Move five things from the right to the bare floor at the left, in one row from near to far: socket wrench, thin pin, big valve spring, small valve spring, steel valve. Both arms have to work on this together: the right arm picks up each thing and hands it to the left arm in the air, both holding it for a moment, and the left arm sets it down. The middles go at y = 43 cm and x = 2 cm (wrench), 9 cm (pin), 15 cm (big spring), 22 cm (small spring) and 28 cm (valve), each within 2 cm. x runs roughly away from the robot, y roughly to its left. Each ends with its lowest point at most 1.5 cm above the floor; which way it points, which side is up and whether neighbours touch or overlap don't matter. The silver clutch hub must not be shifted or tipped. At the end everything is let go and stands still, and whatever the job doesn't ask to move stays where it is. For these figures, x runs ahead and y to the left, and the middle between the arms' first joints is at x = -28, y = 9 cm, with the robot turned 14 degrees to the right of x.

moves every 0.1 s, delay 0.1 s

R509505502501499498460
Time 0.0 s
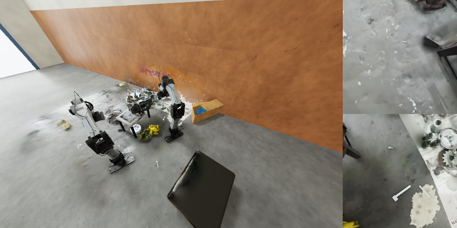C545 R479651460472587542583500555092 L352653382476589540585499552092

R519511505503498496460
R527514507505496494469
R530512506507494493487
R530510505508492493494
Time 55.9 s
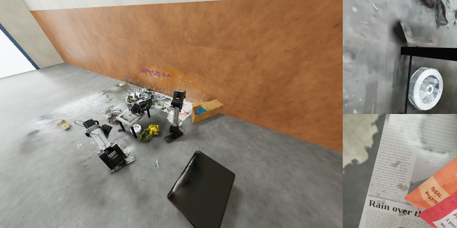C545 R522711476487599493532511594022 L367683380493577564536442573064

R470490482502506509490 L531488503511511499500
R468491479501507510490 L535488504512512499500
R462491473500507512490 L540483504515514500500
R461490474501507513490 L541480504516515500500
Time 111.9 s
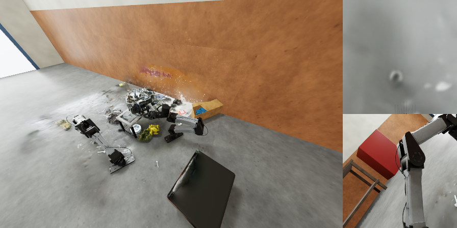C545 R441650393404487477476577559039 L287727400482598499508502600007

L499497502
L498496502
L499497502
L499497502
L499497502
L499498502
L499498502500500500524
L499498501500500500524
L499498501500500500517
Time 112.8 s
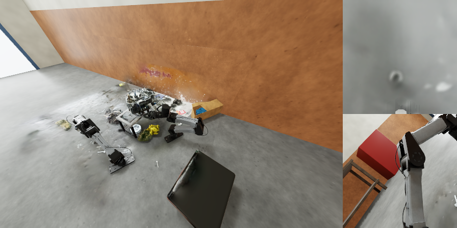C545 R441650393404487477476577559039 L287727400481598499508502600021

L499498501
L499498501
hold
L498488502502500502500
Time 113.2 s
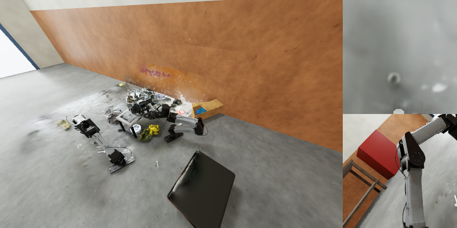C545 R441650393404487477476577559039 L286726401480598500508501600030

L497477503503500504500
L495457504506500508500
L493437505508500511500
L506435497506500509500
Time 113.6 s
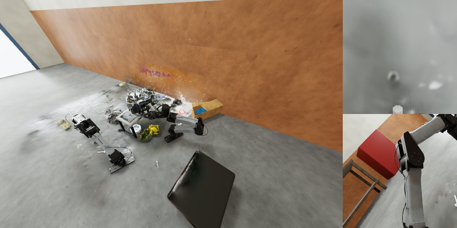C545 R441650393404487477476577559039 L286722401478598502508500600030

L518446490503500506500
L530468481498500501500
L537486475494499496500
L539492474493499496500
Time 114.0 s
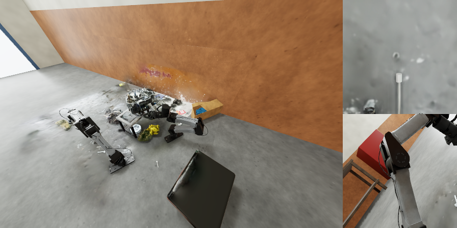C545 R441650393404487477476577559039 L290704398472596506508496600030

L538487476494499498500
L528485483496499500500
L532473480498499502500
L540467475498499503500
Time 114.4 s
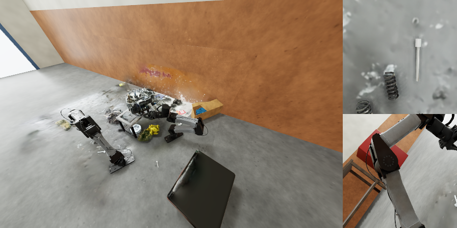C545 R441650393404487477476577559039 L300700391475597502508500600030

L546459471499499505500
L545454472500499507500
L541462473499499507500
L537471475498499506500
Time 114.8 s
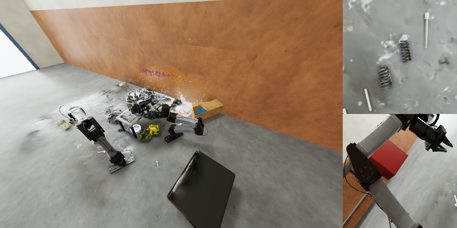C545 R441650393404487477476577559039 L314685383469595504509499600030

L530483479498498504500
L525488481497498503500
L516497487497498501500
L509503492497499500500
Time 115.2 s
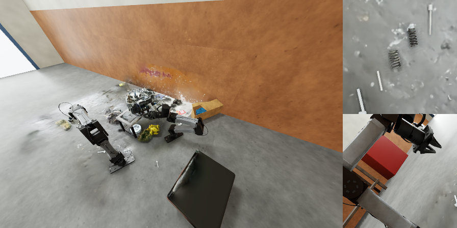C545 R441650393404487477476577559039 L322675378464593504509499600030

L506508494497499499500
L505508495497499499500
L505508495497499499500
L505507495497499499500
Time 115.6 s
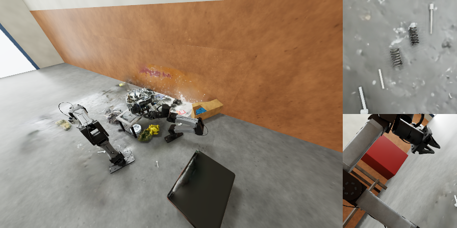C545 R441650393404487477476577559039 L323675377464593504509499600030

L504505496
L502502498
L501500499
L501500499
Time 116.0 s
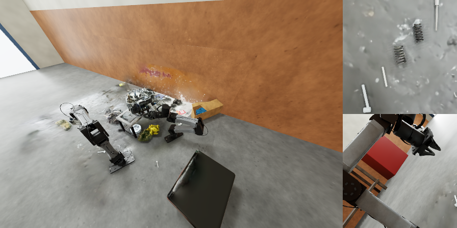C545 R441650393404487477476577559039 L324677376464593502508501600030

hold
hold
hold
hold
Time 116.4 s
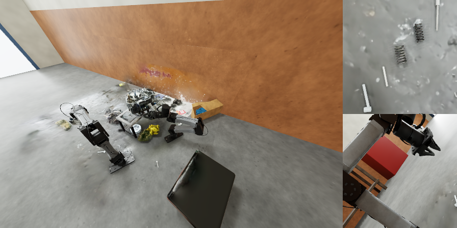C545 R441650393404487477476577559039 L324676376464593501508502600030

hold
hold
hold
hold
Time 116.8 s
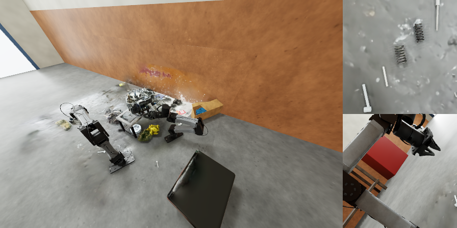C545 R441650393404487477476577559039 L324676376464593501508502600030

hold
hold
hold
hold
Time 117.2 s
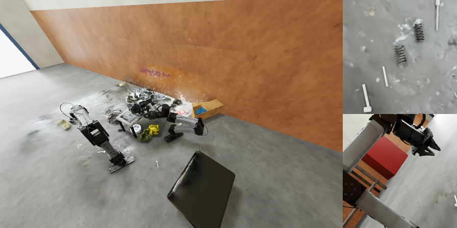C545 R441650393404487477476577559039 L324676376464593501508502600030

hold
hold
hold
hold
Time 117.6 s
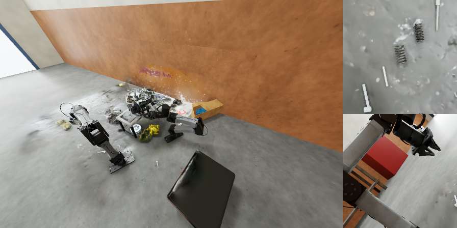C545 R441650393404487477476577559039 L324676376464593501508502600030

done
